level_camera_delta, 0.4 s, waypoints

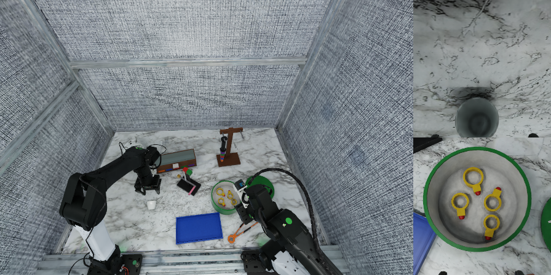R 134 702 244, -29 81 52, 87 -1 50, 49. L -275 780 328, 2 97 -23, 100 -1 5, 64. Camera 846, -1 76 66, 100 1 0

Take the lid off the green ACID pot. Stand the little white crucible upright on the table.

R494495505503498503501 L498497484492500501501
